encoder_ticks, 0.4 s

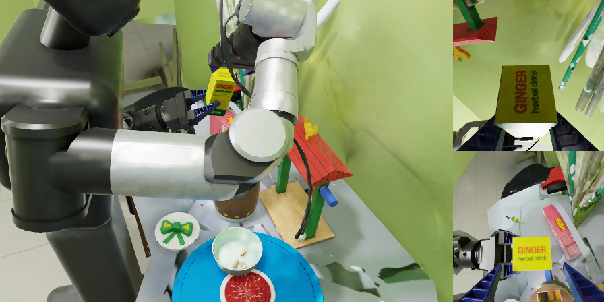R joints -91 -28 41 -86 -102 79 -100, 323 164 407, -18 71 -68, 97 3 -23, 77. L joints 33 32 -32 -122 40 -49 -44, 293 201 307, 95 -7 31, 1 99 17, 47. Camera 169 -611 851, 14 73 -67, 98 -19 0
1012,1726,2516,1073,885,2947,914,77,2420,2415,1688,656,2500,1486,1552,47

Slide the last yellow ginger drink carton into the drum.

1015,1742,2527,1080,896,2934,915,78,2420,2415,1688,656,2500,1486,1552,1
